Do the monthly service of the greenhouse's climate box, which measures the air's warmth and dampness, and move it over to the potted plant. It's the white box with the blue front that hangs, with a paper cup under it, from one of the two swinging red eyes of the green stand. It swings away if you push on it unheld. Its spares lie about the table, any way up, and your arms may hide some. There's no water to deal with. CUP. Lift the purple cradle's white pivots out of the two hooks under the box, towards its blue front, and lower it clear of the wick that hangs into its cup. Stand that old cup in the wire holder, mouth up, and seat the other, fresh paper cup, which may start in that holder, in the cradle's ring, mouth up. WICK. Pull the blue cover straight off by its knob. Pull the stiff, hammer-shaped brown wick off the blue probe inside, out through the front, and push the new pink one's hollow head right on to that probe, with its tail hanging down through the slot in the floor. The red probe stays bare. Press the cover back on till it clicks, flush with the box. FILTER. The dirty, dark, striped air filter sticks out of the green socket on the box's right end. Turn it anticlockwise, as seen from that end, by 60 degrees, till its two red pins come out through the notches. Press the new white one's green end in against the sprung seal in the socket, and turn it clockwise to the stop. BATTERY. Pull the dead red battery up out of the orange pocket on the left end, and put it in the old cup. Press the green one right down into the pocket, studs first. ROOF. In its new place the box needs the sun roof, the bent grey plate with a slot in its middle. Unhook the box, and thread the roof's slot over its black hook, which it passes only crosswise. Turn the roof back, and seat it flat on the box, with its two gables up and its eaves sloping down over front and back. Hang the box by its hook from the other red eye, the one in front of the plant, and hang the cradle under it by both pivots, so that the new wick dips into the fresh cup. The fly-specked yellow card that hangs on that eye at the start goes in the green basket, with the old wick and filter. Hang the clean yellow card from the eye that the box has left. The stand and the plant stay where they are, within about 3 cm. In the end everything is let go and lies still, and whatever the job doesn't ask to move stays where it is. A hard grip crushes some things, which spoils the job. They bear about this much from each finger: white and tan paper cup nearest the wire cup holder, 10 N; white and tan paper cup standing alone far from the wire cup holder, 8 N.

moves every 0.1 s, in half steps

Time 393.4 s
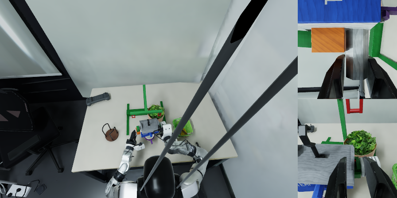C552 R515699351470527592595506530021e570702303 L478719347518510598507599489024e447729264

R492514510482508500500
R495508507487504501500
R497504503493502501500
hold
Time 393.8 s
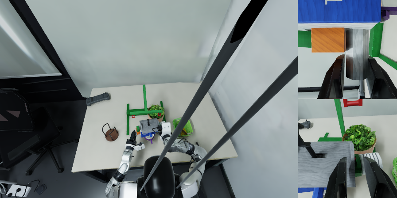C552 R514701352473533590596508526021e568701304 L478719347518510598507599489024e447729264

R497496500
R497496500
R497496500
R497496500
